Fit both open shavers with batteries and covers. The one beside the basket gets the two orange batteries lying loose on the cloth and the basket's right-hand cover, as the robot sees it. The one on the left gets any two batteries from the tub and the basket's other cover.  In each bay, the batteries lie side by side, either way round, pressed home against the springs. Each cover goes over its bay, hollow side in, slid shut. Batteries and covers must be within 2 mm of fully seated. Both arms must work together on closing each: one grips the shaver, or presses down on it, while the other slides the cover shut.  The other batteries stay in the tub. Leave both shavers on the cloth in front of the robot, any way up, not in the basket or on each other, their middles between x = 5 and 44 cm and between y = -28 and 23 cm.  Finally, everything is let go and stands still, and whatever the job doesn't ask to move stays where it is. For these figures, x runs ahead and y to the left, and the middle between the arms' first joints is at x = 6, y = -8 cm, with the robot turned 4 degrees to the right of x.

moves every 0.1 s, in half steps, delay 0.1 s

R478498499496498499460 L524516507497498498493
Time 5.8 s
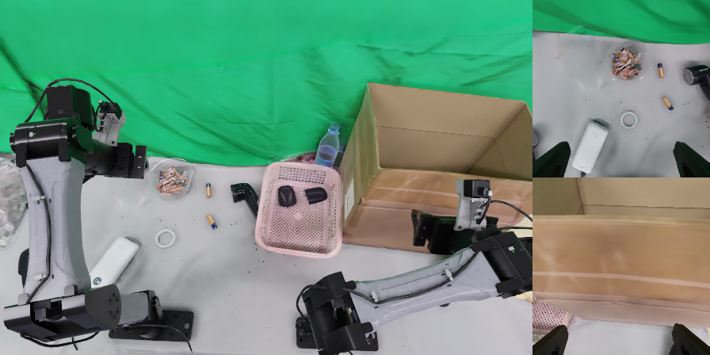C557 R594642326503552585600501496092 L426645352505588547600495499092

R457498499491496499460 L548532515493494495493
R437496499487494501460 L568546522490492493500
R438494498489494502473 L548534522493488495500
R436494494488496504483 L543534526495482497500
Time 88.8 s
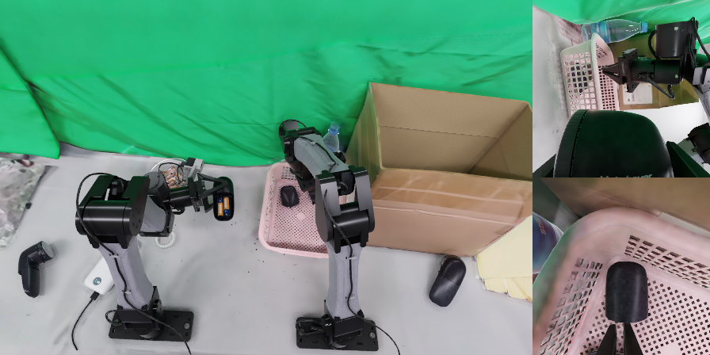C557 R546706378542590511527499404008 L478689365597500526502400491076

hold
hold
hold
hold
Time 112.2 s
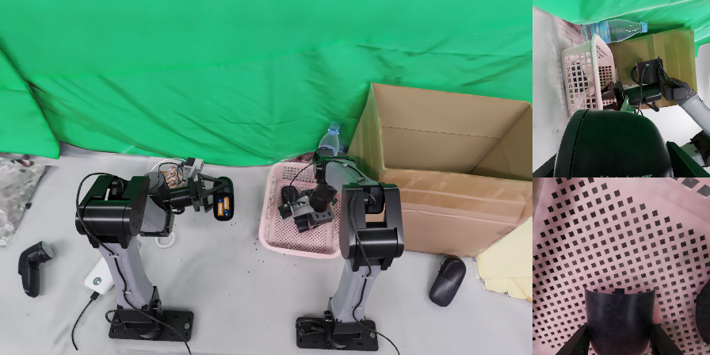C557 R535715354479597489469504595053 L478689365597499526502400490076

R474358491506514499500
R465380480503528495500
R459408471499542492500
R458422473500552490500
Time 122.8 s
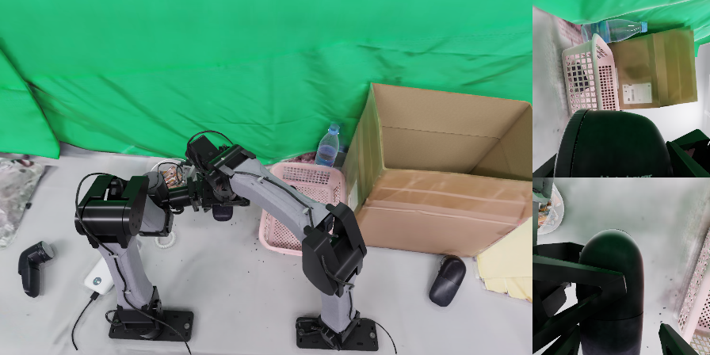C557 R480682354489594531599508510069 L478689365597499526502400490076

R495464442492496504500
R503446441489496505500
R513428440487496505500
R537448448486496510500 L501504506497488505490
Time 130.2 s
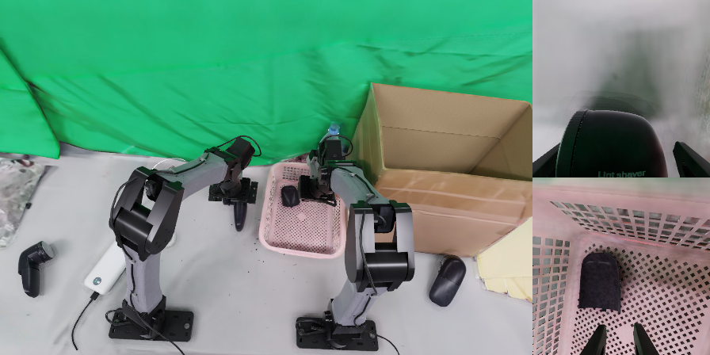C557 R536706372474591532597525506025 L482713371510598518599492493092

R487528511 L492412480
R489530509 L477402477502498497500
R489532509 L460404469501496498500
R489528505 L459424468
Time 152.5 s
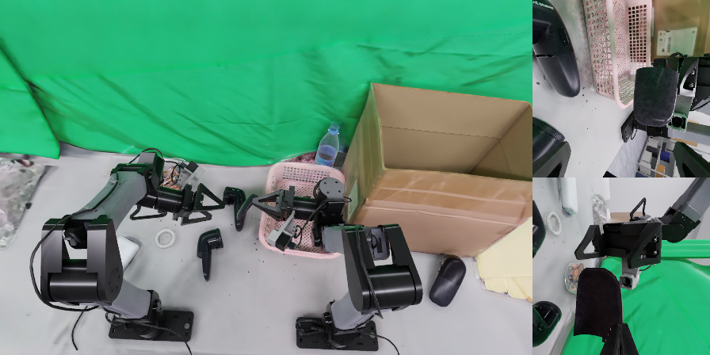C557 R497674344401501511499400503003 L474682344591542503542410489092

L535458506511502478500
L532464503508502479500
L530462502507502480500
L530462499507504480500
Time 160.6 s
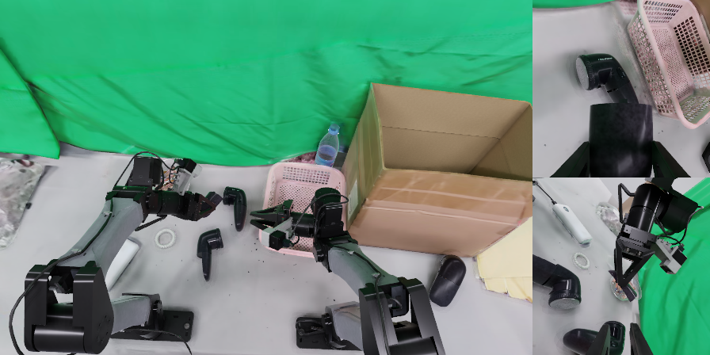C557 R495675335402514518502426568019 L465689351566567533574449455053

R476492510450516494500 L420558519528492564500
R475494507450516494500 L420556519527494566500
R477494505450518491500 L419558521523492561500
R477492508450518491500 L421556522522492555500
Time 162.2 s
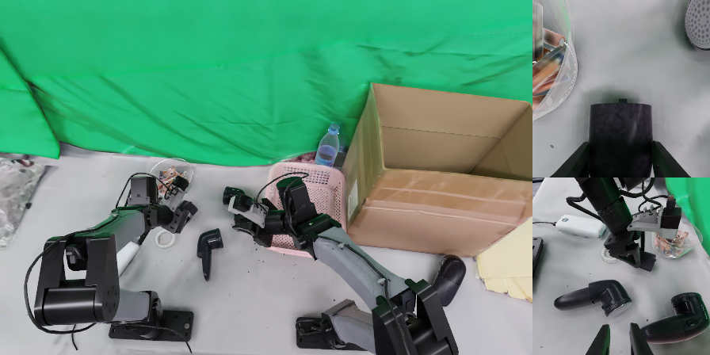C557 R485680335414547519520497598019 L444714358532582548588493452053

R479490509479510492500 L482528494501496506500
R476488510477510494500 L483532490501496506500
R480486510486508495500 L484528488501496506500
R489488509494506498500 L484522488501496506500
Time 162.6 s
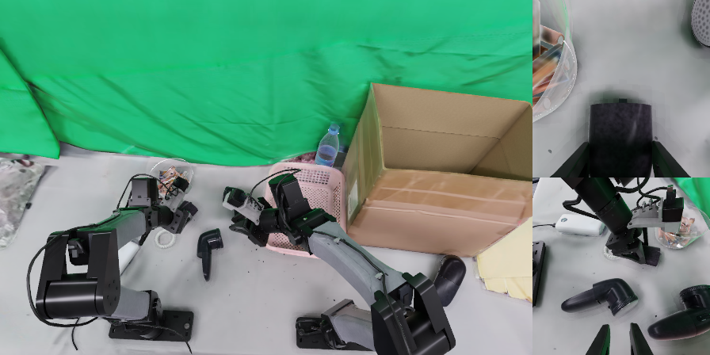C557 R483680335417553517524507597019 L443716358532581548588494452053

R489488509 L483516493501496506500
R489484512 L484516491501496506500
R486482512505498503500 L483518490498496506500
R486480512505496503500 L484518488498496506500
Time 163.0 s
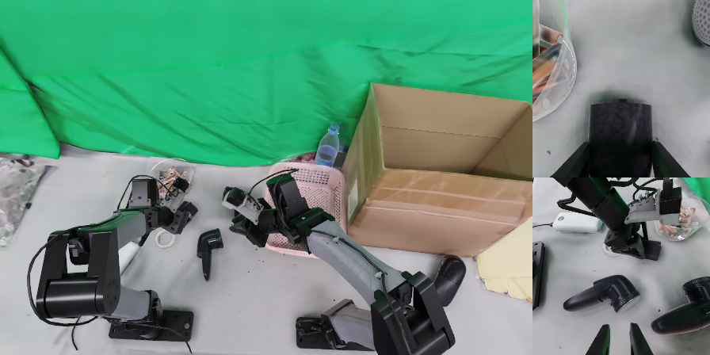C557 R483681335419556517527511596019 L443716358532581549588494452053

R487482511505496503500 L485516490498496506500
R491488506505498503500 L487510494
R496494499 L490504500
R496496499 L490502500
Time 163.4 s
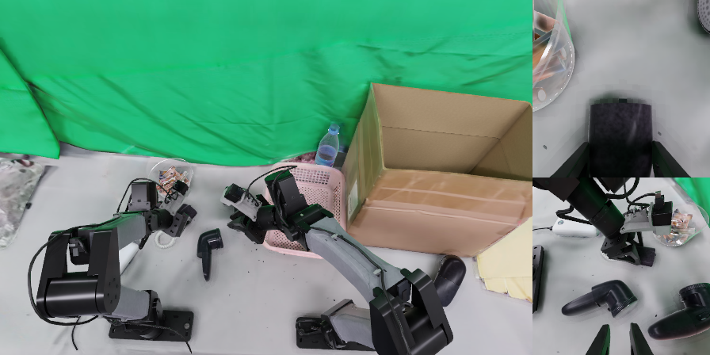C557 R482679337418555517527510596019 L442718357531582549588495453053

R497496500 L494502498
R499496502 L497502498
R499496502
R499496502
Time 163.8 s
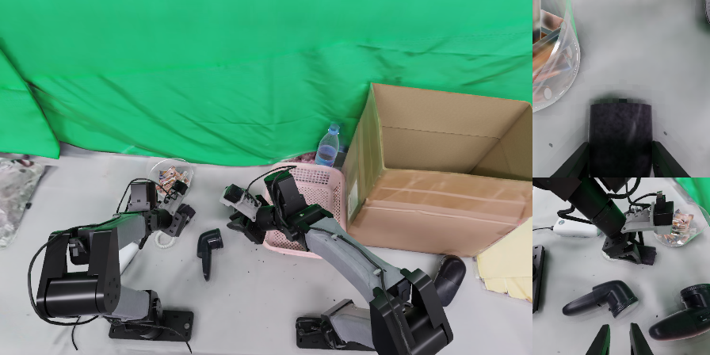C557 R482679336418555517527510596019 L441718357529582549588496453053

hold
hold
hold
hold
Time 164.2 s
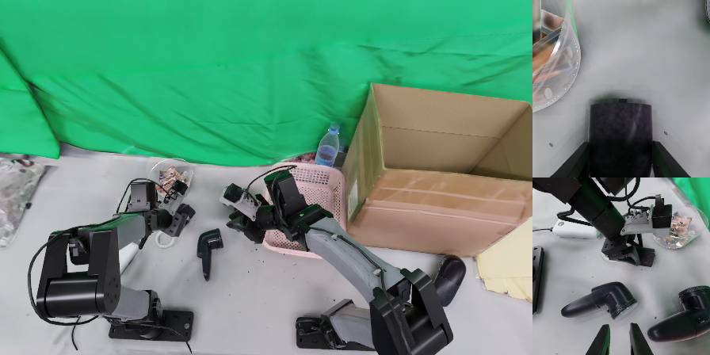C557 R482679337418554518527509596019 L441718357529582549588496453053

hold
hold
R493504495486506492540 L501502498498500499516
R486508495473514486540 L501502498498500499516
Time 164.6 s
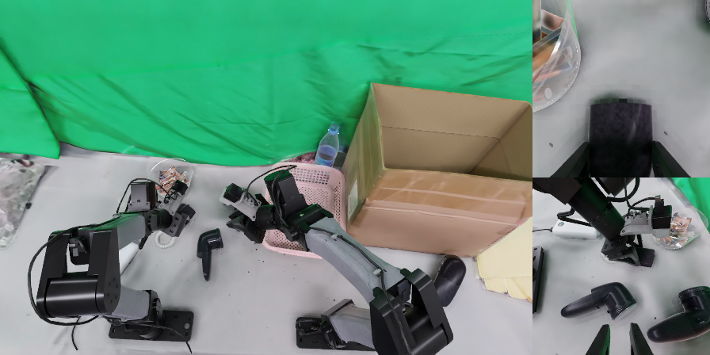C557 R482679337418554518527509596029 L441718357529582549588497453055

R482510494463520479540 L501484496498500499510
R483516500456528471534 L499466494
R491526499453534466524 L497440493
R495532497452536464507 L497414500
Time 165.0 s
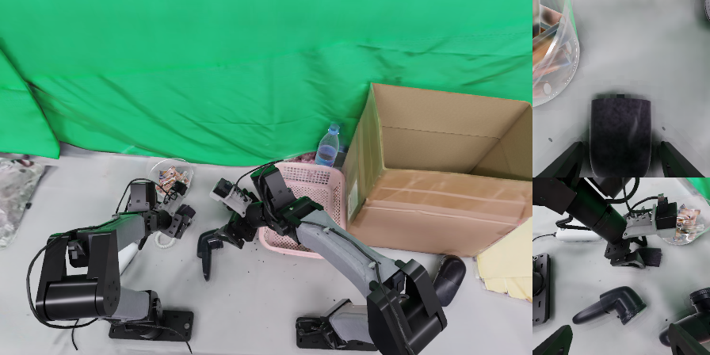C557 R476678336422560515532519593088 L441717356529583548589496454068

R501532496455536463500 L490396520506504502500
R503532495461536462500 L486396530508508503500
R508530496466532466500 L487410525506510502500
R509528494468532465500 L485420531508514503500
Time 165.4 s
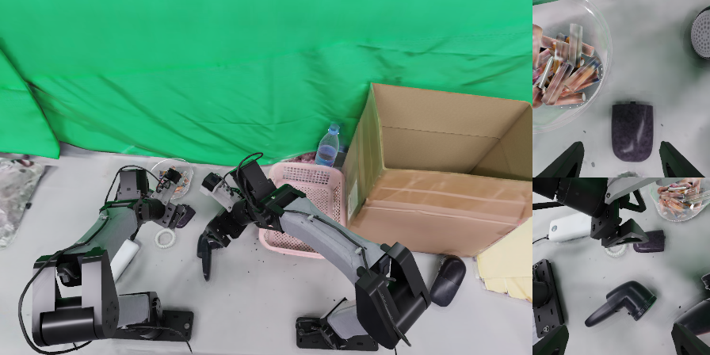C557 R473679336432572512546530584091 L438704359527582551589499454068

R508528496469532464500 L487420540509516504500
R508526496474530464500 L488422548512518504500
R509526494475530463500 L488446562513520502500
R512526494476532461500 L486470571513522502500
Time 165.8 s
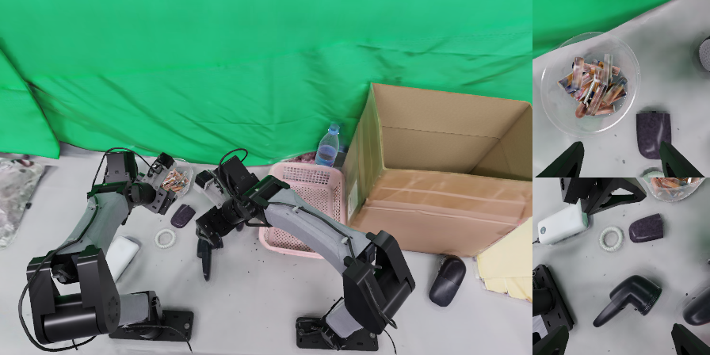C557 R470681336441580510558533574091 L433693366524580554587507451068

R512526494478530462500 L485482576513522502500
R512528494479534458500 L485490583514520500500
R515530493479538451500 L483492589518516498500
R513530495481542447500 L482502590518512496500
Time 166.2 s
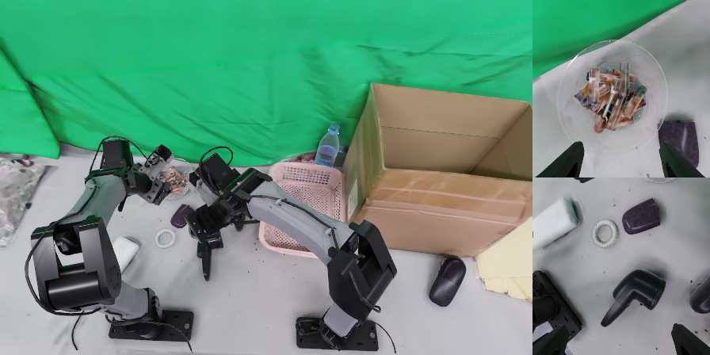C557 R467682336453588509570532564091 L429696374525582552584508446068

R517530493483542444500 L483510589518510496500
R530530492488534452500 L493496571518510496500
R535530493492534450500 L502478556520510497500
R537528492494538447500 L507464542520508497500
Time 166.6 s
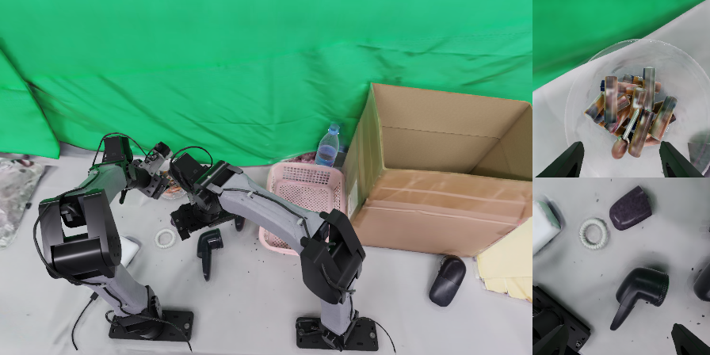C557 R463684336468594509583523551091 L425703382526582551583508445068

R525538496496534448500 L508460537518508496500
R522550493498530452500 L510464534516508494500
R533546494497522459500 L510464534516508494500
R540542499499516467500 L507472527512506496500
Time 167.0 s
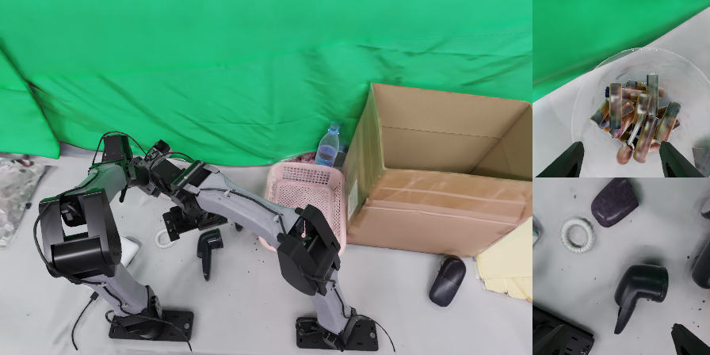C557 R461688335484598510591511540091 L425701384527580554582510444068

R539536503500512476500 L507486515507504497500
R535536506501510478500 L504496505
R535542506500508480500 L503502500
R535546506500506480500
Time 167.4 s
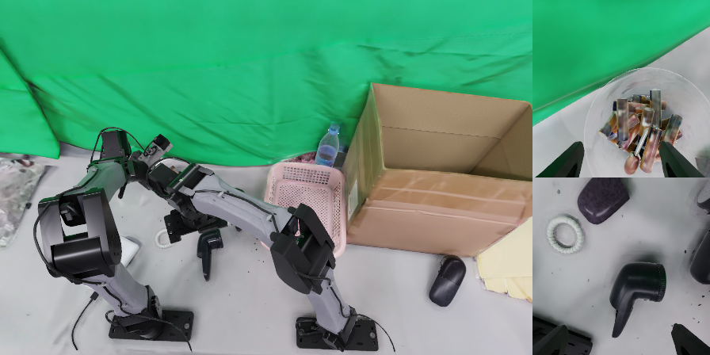C557 R462690335488599510593508536091 L426698387529577557581512443068

R533546506500506480500
R530544506501506481500
R529544508501506481500
R531542505501506481500
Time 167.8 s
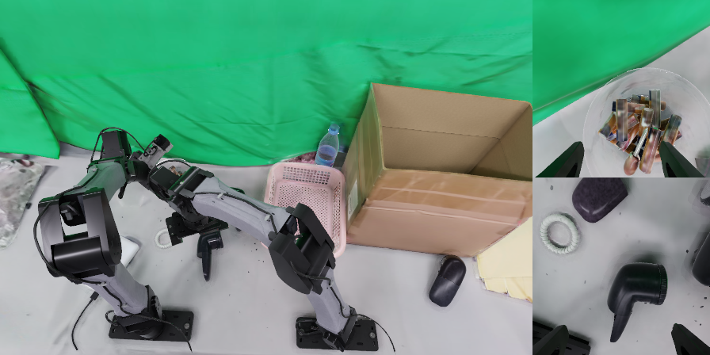C557 R462693335489599510593507536091 L426698387529577557581511443068

R531536505501506481500
R531532505500504480500
R533530506500504480500
R531528505500504480500
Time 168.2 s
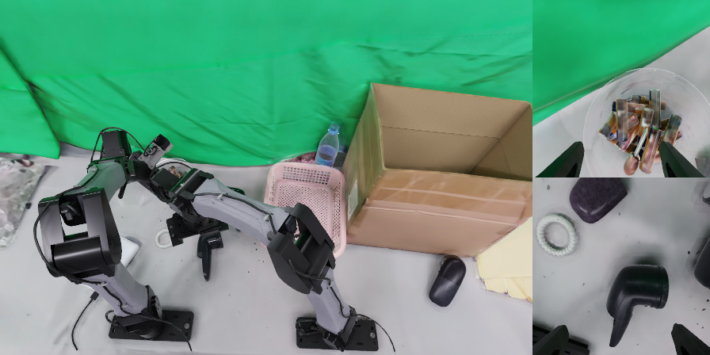C557 R462694335489599510593507536091 L426698387529577557581511443068

R532528503500504480500
R528524503499504484500
R523516499499504487500
R520508497499502492500
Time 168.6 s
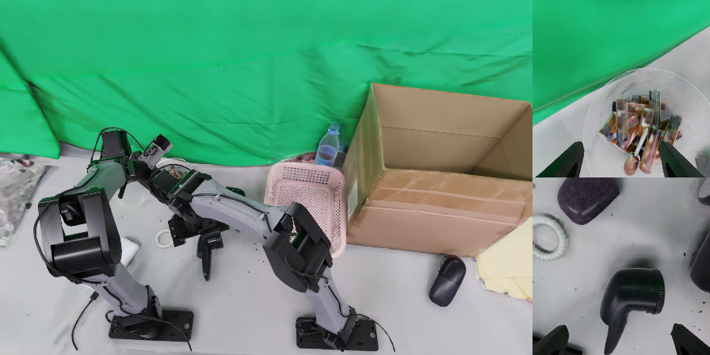C557 R464697336493599511594503535091 L426698387529577557581511443068

R515506496497502493500
R512504496
R507502497
hold
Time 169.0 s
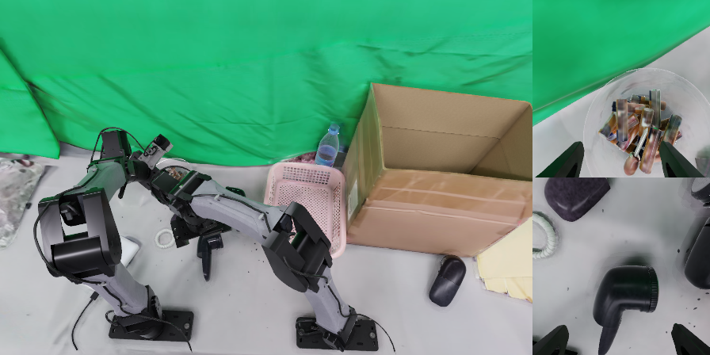C557 R465698336496599511594500535091 L426698387529577557581511443068

hold
hold
hold
hold
R504516498499504502500 L505508503500500500460
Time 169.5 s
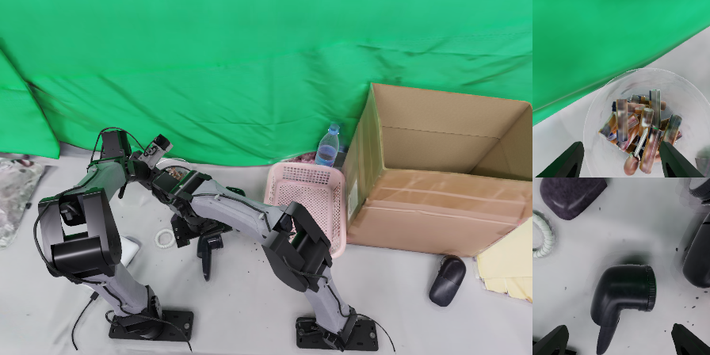C557 R466698335497599510594499534091 L426698387529577557581511443068

R509534494498506503500 L510514510497500500460
R505542496499506504500 L511520513499498502478
R490530503502504511500 L508520516
R474516513506502516500 L509516519500496503500
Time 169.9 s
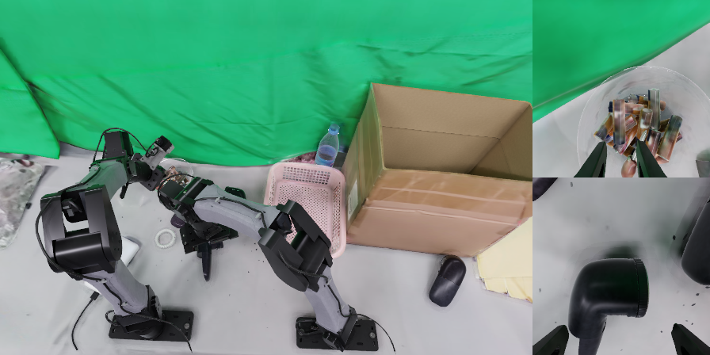C557 R471705333503600507595495532091 L427701387530578555581510442027

R472514515506502516500 L506516519500494503500
R476518513505502513500 L505518521500492503500
R477522511505500511500 L503514524503492502500
R480526508503500510500 L501510526506494502500
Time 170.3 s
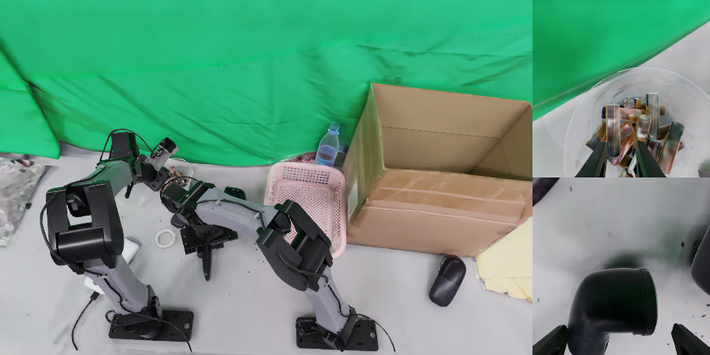C557 R470708334500600508595498531091 L429705388529580553581509442027

R481528509503500510500 L501510526506494502500
R484522508504500508500 L501504523506496502500
R483518510504500508500 L502502521506496502500
R480516510504500508500 L502502521506496502500
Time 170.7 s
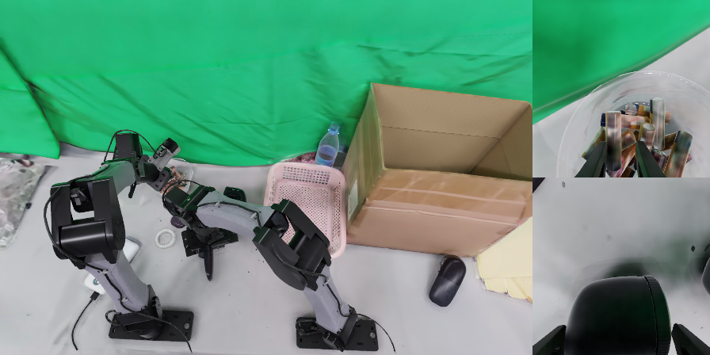C557 R470712334499600508595498531091 L429707390528580554581510443027

R482518512504500508500 L502504521506496502500
R483514510504500508500 L502502518504496501500
R484508508504500508500 L502504518504496501500
R483502510504500508500 L502504521504496501500
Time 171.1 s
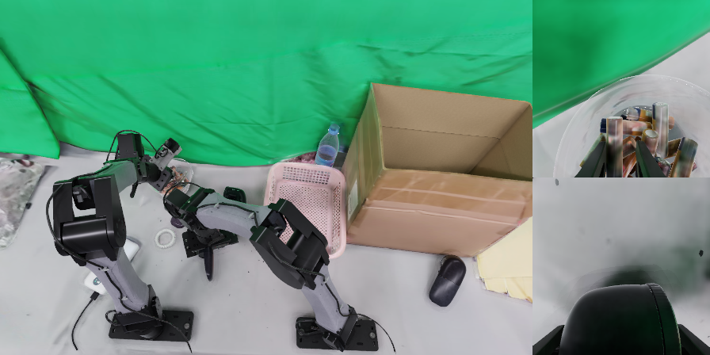C557 R469715334499600508595498531091 L429708391528579554581510443027

R484500508504500508500 L503506520504496501500
R484498508503500507500 L503502517504496501500
R484498508503500507500 L501500513504494501500
R487498508503500507500 L499500512504494501500
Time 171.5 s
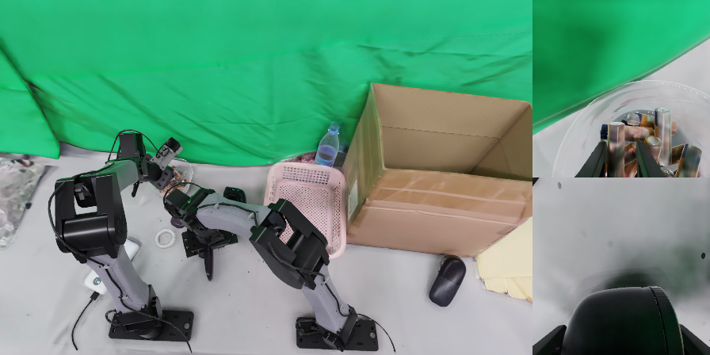C557 R469715335498600509595499531091 L430709392529579554581510443027

R489498505501500506500 L499500512503496502500
R490498503 L499500509
R496498499 L500500507
R497498498 L498498506
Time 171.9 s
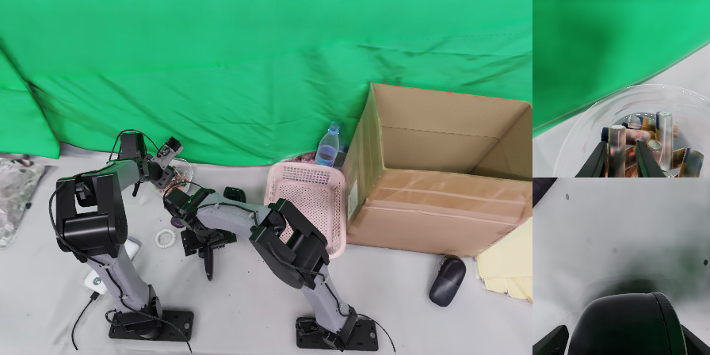C557 R468715336497599510595500531091 L430709393528579555582510443027

R497498498 L498500503
hold
hold
hold
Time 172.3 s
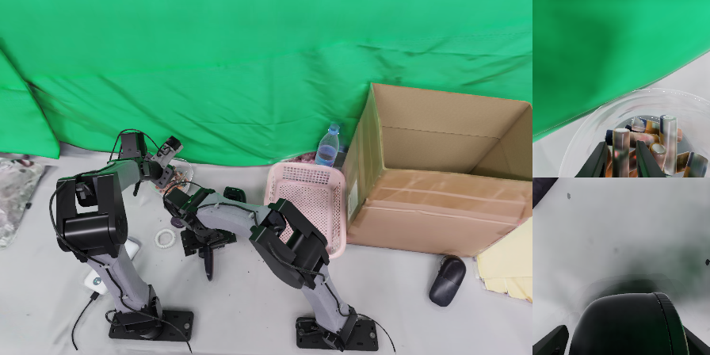C557 R468715335496599509595501531091 L430709394527578556582512444027

L502502497
L502502497
L502502497
L502502497
L502502497
R499498502502498501460 L502502497498500499474
R499498502502498501460 L502502497498500499474
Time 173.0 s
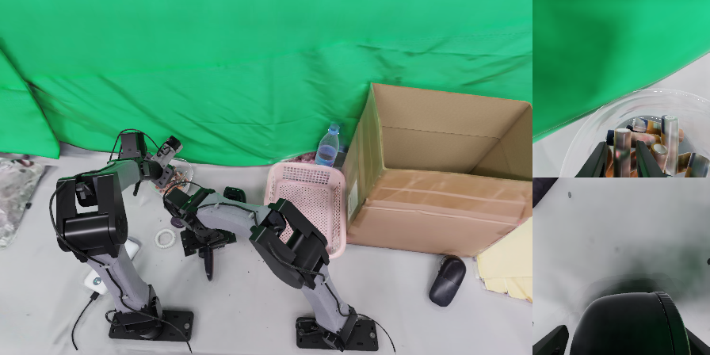C557 R467715335496600509595501531084 L430709394526578556582512445020

R499498502500498500460 L502502497498500499488
R499498502500498500460 L502502497498500499488
R499498502502500501460 L502502497500500500488
hold
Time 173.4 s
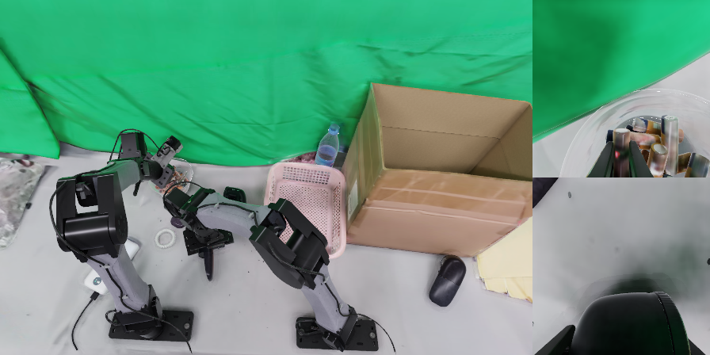C557 R467715335496600509595501531077 L430709394526578556582512444014

hold
R500490500 L501488496
R499480502 L500472493
R499460502501500508490 L501454488
R499438504501502516490 L503436482
R498418506501506530490 L504412481
R497400508503508544490 L504392483
R497396510504508552490 L501406491
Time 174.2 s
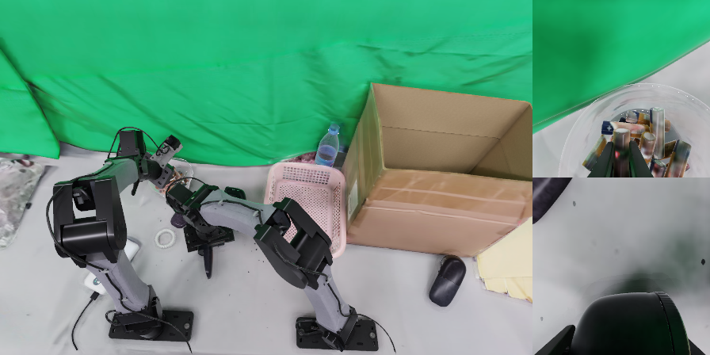C557 R468711337490599508596507528077 L430704392527580554582510444014

R494406513504508557490 L501432491
R486426517505510558490 L503460490
R483440517505512558490 L501472491
R480450515508514555490 L511454474497496498490
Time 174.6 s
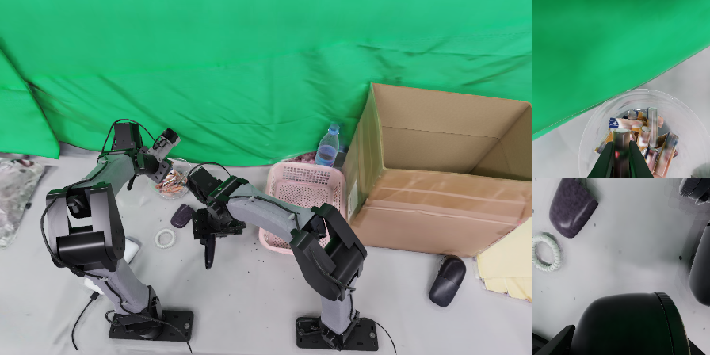C557 R471701339469595511594528521077 L431698391527579555582511444014

R474448516509516553490 L521436453494492498490
R471448516508516550490 L526422443492490497490
R472446519510514549490 L529418432491488499490
R475446521510514549490 L526428423485484497490
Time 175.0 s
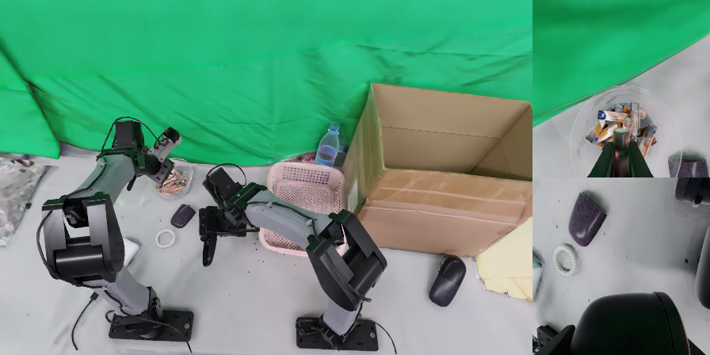C557 R471700340454588514589544514077 L434692386527580553584508446014

R475446521510514549490 L526436415482484497490
R476446517510512541490 L516450433485486497490
R474444519511510543490 L516448433485486497490
R476442520512510545490 L518444430484484498490
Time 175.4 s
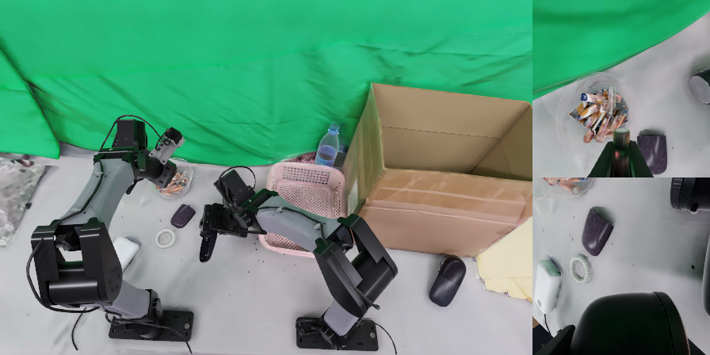C557 R471699342444581518583555507077 L439684376526584548587502450014

R480442520512510548490 L524432421484484498490
R480442518511508543490 L518436437490486500490
R476438520513506544490 L516440433488484499490
R475434521515506548490 L519448425484482498490
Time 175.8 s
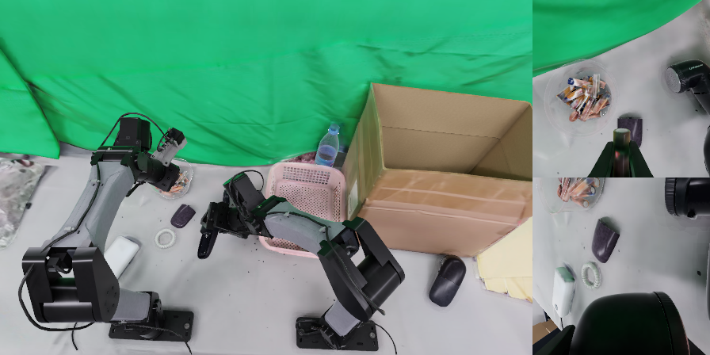C557 R471699344436574522576565503077 L444678367525586544589497455014

R479436522516508550490 L527444414482482497490
R482436519513506544490 L517450431488486499490
R479430522515504548490 L520460431489482502490
R477424525519504553490 L529472425486480502490
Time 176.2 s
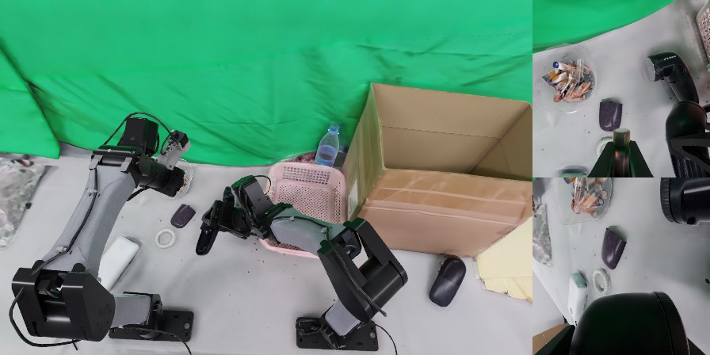C557 R471699346428565525567574499077 L449672358524589539591492460014

R480428520519504553490 L532476427488480504490
R482428522518502554490 L534482428489476505490
R481424523521500557490 L533490430491472506490
R481428523521500554490 L529498435493474507490
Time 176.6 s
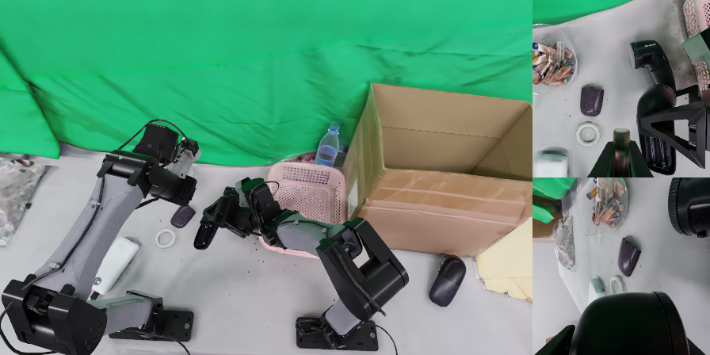C557 R471697349419551530553585498077 L458670349522591534593491465014

R482440519520498548490 L520504441493472507490
R484444513517496544490 L507510449491472509490
R486442510518494540490 L502512455491474509490
R490442507519494536490 L496510460494478508490
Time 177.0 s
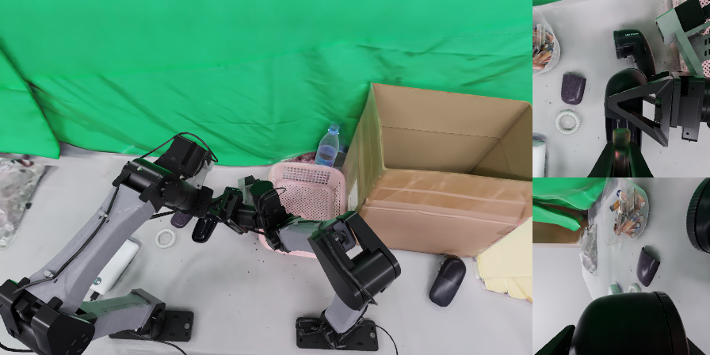C557 R470695352413536534538592499077 L466671342519593533595490472014

R489444505517494532490 L493508465494482508490
R492450501516494529490 L489506470496484509490
R494456498514496525490 L487504474497486508490
R495460497513496519490 L483504478499490509490
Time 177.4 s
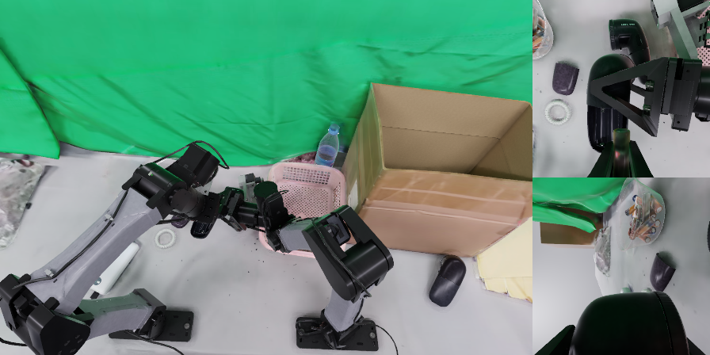C557 R469692354410527534529596501077 L469672338516593531597490478014

R497458500515494528490 L480504483499492509490
R498458506519492536490 L476504485499494509490
R501460508520492541490 L476504485499494509490
R500454500520492534490 L476504485499496509490
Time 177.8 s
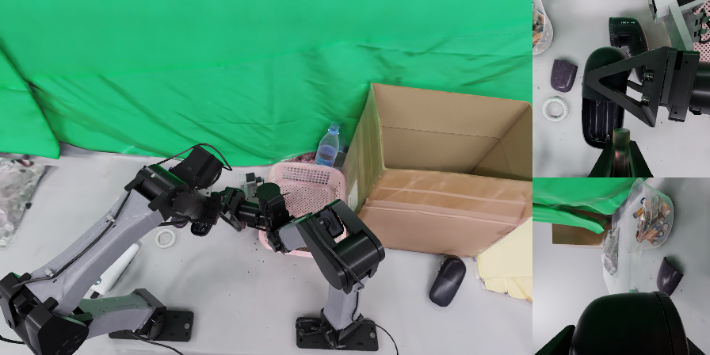C557 R469693356408519534521598502077 L470672337516594532598490480014

R499440492522494528490 L478502487499496509490
R496434488521494522490 L479500488500498507490
R499446487517494517490 L486498492
R499458487515494513490 L492498494
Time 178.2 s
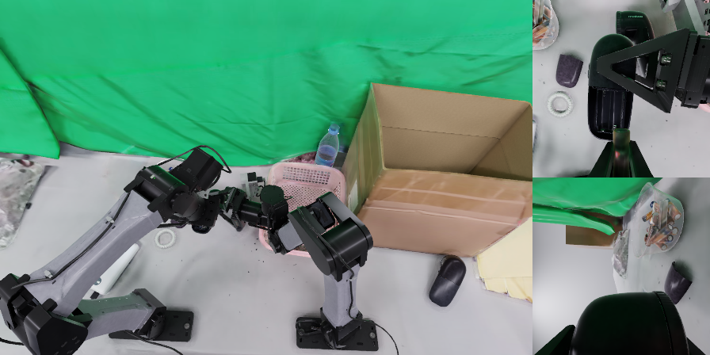C557 R469691357407511534513599505077 L468672336512594531598493482014

R499462487514496512490
R500466490513498509490
R499470494511498508490
R498474496510498507490
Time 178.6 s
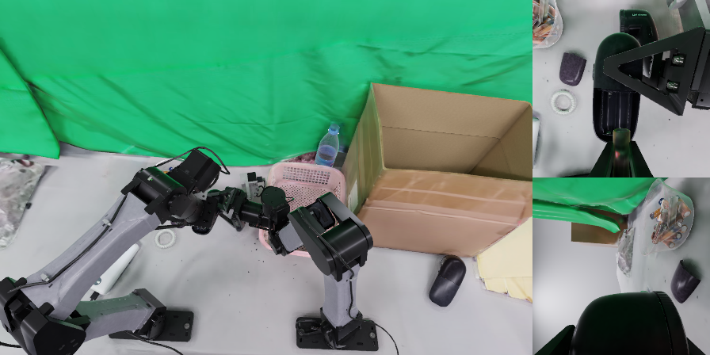C557 R469689356406507533510599507077 L467672335511594532598494482014

R498478499508498506490
R498486499
R500492500
hold
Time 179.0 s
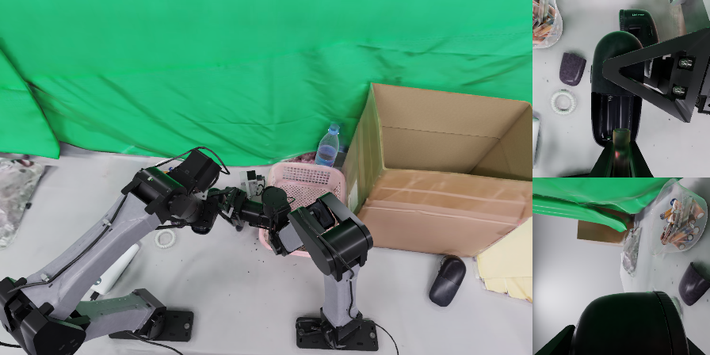C557 R469687355405503532507599511077 L467672335511594532598494482014

hold
hold
L501510508502500497490
L501520516506498495490
L504524522510498493490
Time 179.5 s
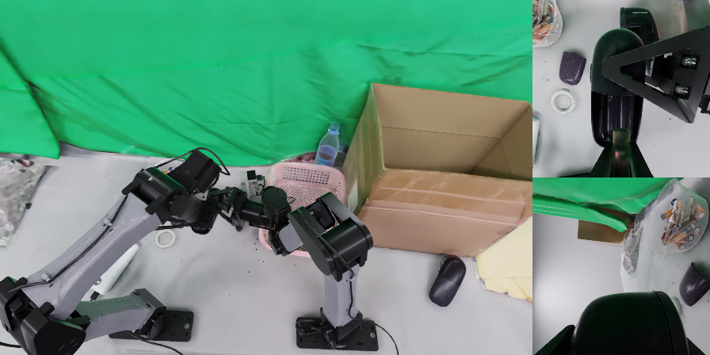C557 R469687355405503532507599511077 L466674335510595530598495482014

L511516530514500490490
L512502531515500489490
L511500533514500490490
L511500530511500491490
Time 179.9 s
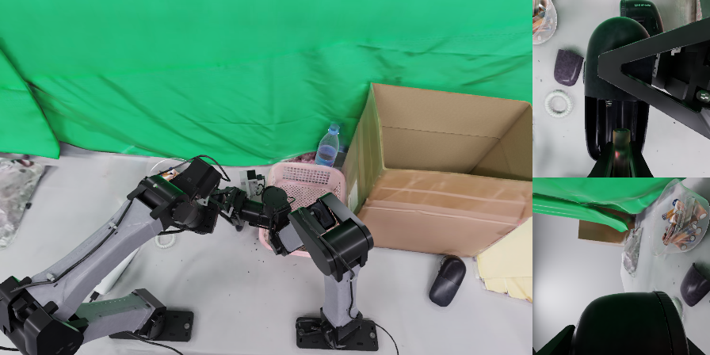C557 R469686355405503532507599511077 L466679335511594532598494482014

L510500527510500493490
L510500527509500494490
L509500529506500495490
L510500531506500495490
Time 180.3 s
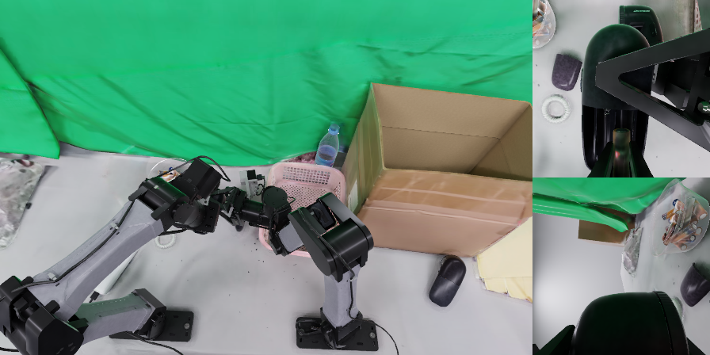C557 R469686355405503532507599511077 L467680337512593533598494483014

L508500533505500496490
L509500529505500496490
L509498526505502496490
L508496523505502496490
